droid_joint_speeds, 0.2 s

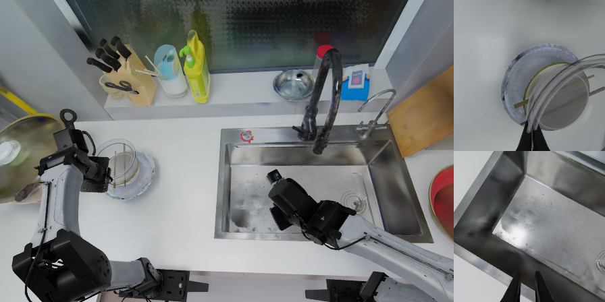R joints 52 78 51 -35 10 19, 226 -71 331, 44 27 -86, 50 -86 -1, 17. L joints 28 86 72 -59 -5 -63, 283 475 372, 23 21 -95, 97 0 24, 3. Camera -1 0 1068, 48 12 -87, 6 -99 -10

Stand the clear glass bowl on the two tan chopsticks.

[0.00, 0.00, 0.00, 0.00, 0.00, 0.00, 0.82, 0.00, -0.01, -0.02, 0.02, -0.01, -0.01, 0.60]
